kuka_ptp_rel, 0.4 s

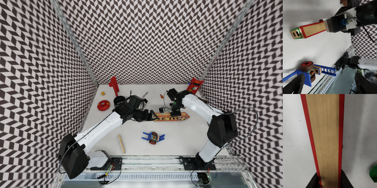R joints 22 104 84 -69 0 -68, 312 -173 95, 1 0 -100, 100 2 1, 31. L joints -38 81 64 -32 35 -39, 236 5 195, 6 -78 -63, -24 -62 75, 85. Camera -44 66 797, 63 1 -78, 0 -100 -1

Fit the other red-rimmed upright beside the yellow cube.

R: PTP_REL {A1 0.19, A2 1.30, A3 -0.33, A4 -0.65, A5 0.49, A6 0.15}
R: GRIP(0.0)
L: GRIP(85.3)
